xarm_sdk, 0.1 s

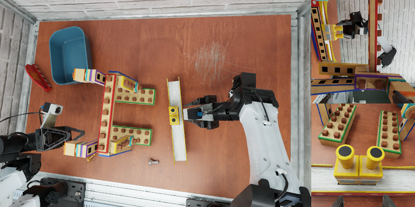R 344 -193 98, -8 85 -53, 99 14 8, 46. L 252 150 209, 23 -97 0, 0 0 100, 67. Camera 318 -181 696, 9 17 -98, 7 -98 -17
right.set_servo_cartesian([343.9, -193.1, 98.3, 171.5, -57.8, 105.0])
right.set_gripper_position(416)
left.set_servo_cartesian([251.7, 149.7, 209.2, 90.2, -0.1, 13.5])
left.set_gripper_position(605)

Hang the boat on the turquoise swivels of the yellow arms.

right.set_servo_cartesian([337.1, -186.3, 94.7, 179.9, -59.7, 98.3])
right.set_gripper_position(422)
left.set_servo_cartesian([251.7, 149.7, 209.1, 90.2, 0.0, 13.5])
left.set_gripper_position(615)
